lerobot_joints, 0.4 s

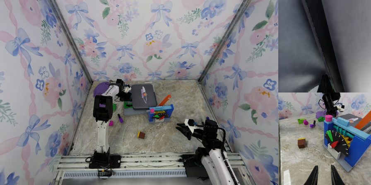R joints -8 28 12 -21 -63 -34, 180 -180 157, 49 83 -26, 86 -51 0, 23. L joints -8 132 104 -51 33 2, 468 150 53, 9 -56 -82, -25 -81 53, 0. Camera -116 85 900, 62 -1 -78, -1 -100 0
{"right_j1.pos": -8.1, "right_j2.pos": 27.5, "right_j3.pos": 12.0, "right_j4.pos": -20.6, "right_j5.pos": -62.9, "right_j6.pos": -33.9, "right_grip.pos": 25, "left_j1.pos": -8.0, "left_j2.pos": 132.0, "left_j3.pos": 104.4, "left_j4.pos": -50.7, "left_j5.pos": 33.2, "left_j6.pos": 1.6, "left_grip.pos": 0}

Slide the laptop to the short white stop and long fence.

{"right_j1.pos": -8.1, "right_j2.pos": 27.5, "right_j3.pos": 12.0, "right_j4.pos": -20.6, "right_j5.pos": -62.9, "right_j6.pos": -33.9, "right_grip.pos": 25, "left_j1.pos": -7.9, "left_j2.pos": 127.0, "left_j3.pos": 109.7, "left_j4.pos": -60.2, "left_j5.pos": 30.8, "left_j6.pos": 2.3, "left_grip.pos": 0}
